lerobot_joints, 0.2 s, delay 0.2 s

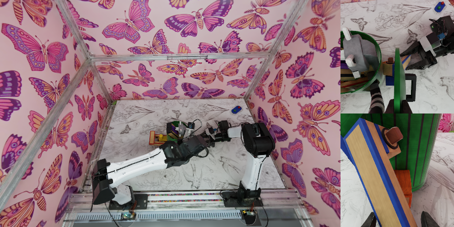R joints 4 120 58 -14 -80 -76, 334 -117 53, -2 99 -17, 100 2 -1, 50. L joints -68 87 79 -42 -32 -40, 230 -32 236, 69 -32 -65, -32 -94 11, 9. Camera -105 73 888, 62 0 -78, -2 -100 -1
{"right_j1.pos": 3.9, "right_j2.pos": 120.0, "right_j3.pos": 57.9, "right_j4.pos": -13.9, "right_j5.pos": -79.5, "right_j6.pos": -75.7, "right_grip.pos": 53, "left_j1.pos": -68.0, "left_j2.pos": 87.2, "left_j3.pos": 78.8, "left_j4.pos": -41.5, "left_j5.pos": -31.9, "left_j6.pos": -40.2, "left_grip.pos": 9}

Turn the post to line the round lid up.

{"right_j1.pos": 3.9, "right_j2.pos": 120.0, "right_j3.pos": 57.9, "right_j4.pos": -13.9, "right_j5.pos": -79.5, "right_j6.pos": -75.7, "right_grip.pos": 74, "left_j1.pos": -68.0, "left_j2.pos": 87.2, "left_j3.pos": 78.8, "left_j4.pos": -41.7, "left_j5.pos": -32.0, "left_j6.pos": -40.2, "left_grip.pos": 0}
